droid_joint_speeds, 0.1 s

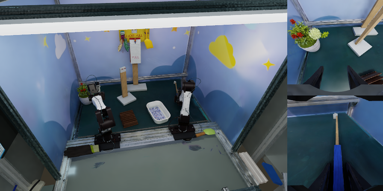R joints -16 112 28 53 -3 -2, 401 -402 13, 85 -18 -49, -21 -98 0, 43. L joints 18 54 45 -29 18 14, 300 345 211, 81 -7 -58, -8 -100 0, 59. Camera -795 143 1051, 77 -12 -62, -15 -99 0

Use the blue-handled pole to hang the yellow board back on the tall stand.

[0.00, -0.83, 0.06, -1.01, 0.06, 0.06, 0.40, 0.00, 0.00, 0.00, 0.00, 0.00, 0.00, 0.36]
